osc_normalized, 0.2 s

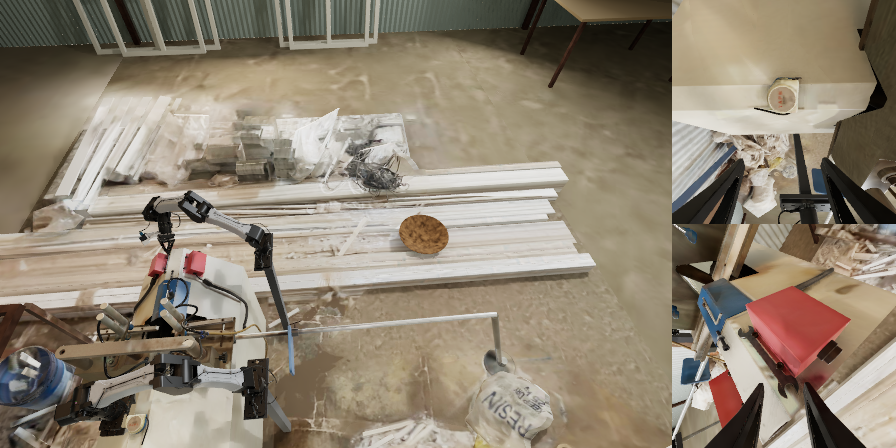R 472 -352 10, 4 68 -73, 54 -63 -56, 42. L 396 391 128, -2 3 -100, -2 -100 -3, 81. Camera -273 641 1414, -5 -61 -79, -100 9 0

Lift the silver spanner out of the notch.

[0.003, 0.001, -0.019, 0.000, 0.000, 0.000, 0.10, 0.000, 0.000, 0.000, 0.000, 0.000, 0.000, -0.74]
